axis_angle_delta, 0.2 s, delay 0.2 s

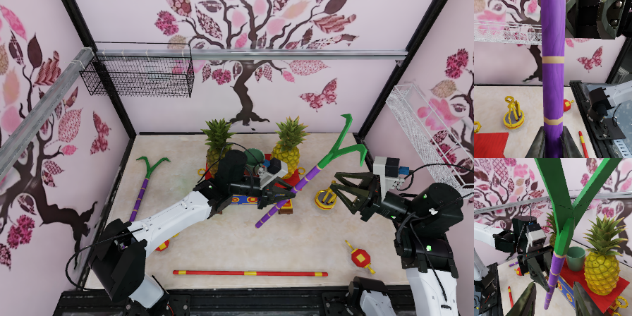R 201 -183 399, 54 84 1, 84 -53 -12, 39. L 233 -91 301, -8 -99 -14, -99 7 7, 17. Camera -118 65 880, 63 -1 -77, -1 -100 0

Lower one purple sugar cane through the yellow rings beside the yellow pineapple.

right position: 0.0 0.0 0.0; gripper: 3.8
left position: 0.7 -1.7 4.2; rotation: -0.89 -0.43 0.16 8.1; gripper: 0.0
